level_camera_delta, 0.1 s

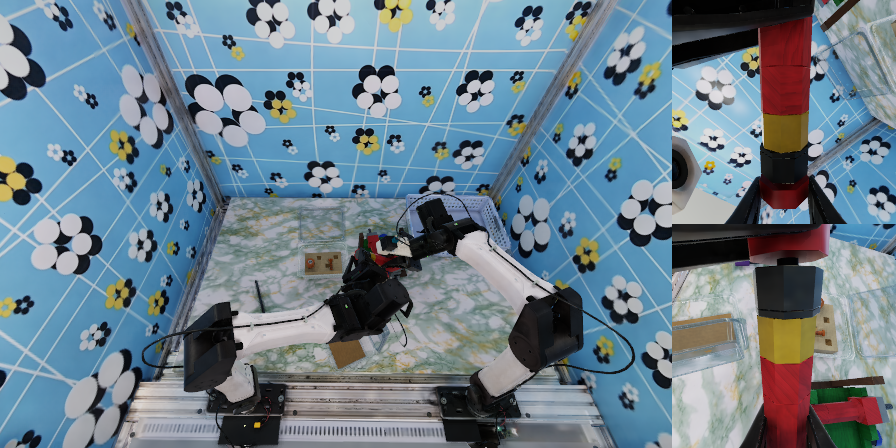R 136 686 432, -74 67 6, -10 -20 97, 26. L 57 618 403, -10 14 99, -63 75 -17, 29. Camera 896, 0 77 64, 100 0 0

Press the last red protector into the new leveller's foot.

R498499498500499501474 L512510502498501501471
